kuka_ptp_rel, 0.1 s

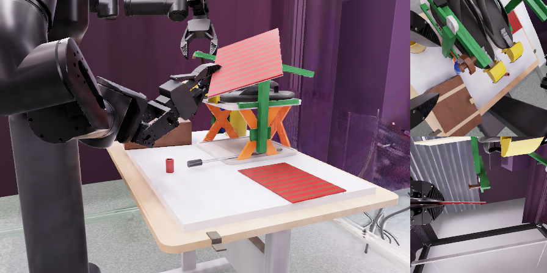R joints 10 -49 54 -127 55 50 -55, 353 -171 280, 85 14 51, -49 -16 86, 5. L joints -89 56 -84 -76 25 -13 -93, 476 251 291, -21 -43 -88, -84 54 -6, 80. Camera 0 -954 336, 37 90 -24, 92 -38 0

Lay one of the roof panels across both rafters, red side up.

R: PTP_REL {A1 -1.11, A2 -0.14, A3 -0.35, A4 -1.37, A5 2.17, A6 -0.72, A7 4.44}
R: GRIP(0.0)
L: PTP_REL {A1 -2.45, A2 0.13, A3 -2.80, A4 -0.92, A5 -0.12, A6 -0.97, A7 0.73}
L: GRIP(80.4)
